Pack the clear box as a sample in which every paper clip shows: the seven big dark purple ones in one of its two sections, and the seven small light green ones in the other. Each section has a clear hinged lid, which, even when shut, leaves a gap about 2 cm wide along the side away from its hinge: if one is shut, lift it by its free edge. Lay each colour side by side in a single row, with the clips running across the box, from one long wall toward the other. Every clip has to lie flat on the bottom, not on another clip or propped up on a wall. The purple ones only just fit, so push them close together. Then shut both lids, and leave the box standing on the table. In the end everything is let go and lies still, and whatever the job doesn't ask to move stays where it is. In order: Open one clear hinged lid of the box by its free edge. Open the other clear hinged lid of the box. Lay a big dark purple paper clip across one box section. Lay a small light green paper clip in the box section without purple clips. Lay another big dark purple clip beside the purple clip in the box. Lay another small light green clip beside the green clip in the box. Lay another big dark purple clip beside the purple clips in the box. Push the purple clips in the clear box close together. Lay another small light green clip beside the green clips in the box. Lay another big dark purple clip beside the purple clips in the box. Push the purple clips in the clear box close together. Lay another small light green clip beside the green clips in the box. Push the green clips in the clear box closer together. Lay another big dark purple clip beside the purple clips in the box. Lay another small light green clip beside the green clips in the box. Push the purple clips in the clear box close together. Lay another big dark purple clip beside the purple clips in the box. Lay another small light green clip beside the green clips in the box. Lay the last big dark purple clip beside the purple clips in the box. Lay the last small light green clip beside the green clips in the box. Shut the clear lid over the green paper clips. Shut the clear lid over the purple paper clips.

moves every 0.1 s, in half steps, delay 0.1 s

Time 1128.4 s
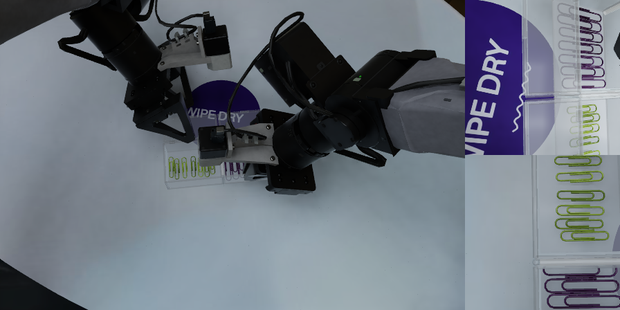C569 R507636295450586496491500600004 L486633314552579466507457410078

hold
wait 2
L499502484500496500491
L498504469500492500491
L498504458501492499494
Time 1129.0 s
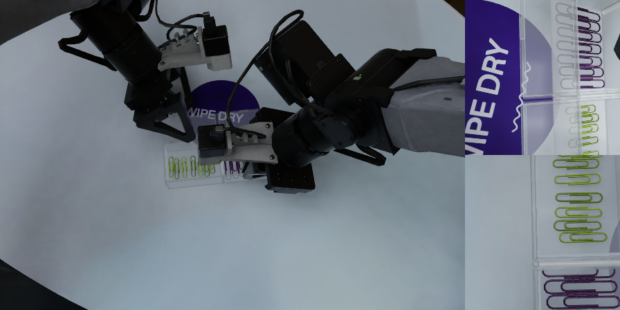C569 R506635296449586496491499600004 L486634313552578465508455411072

L504490460507494496500
L509476478513496493500
L512476486513498493500
L509468497513498493500
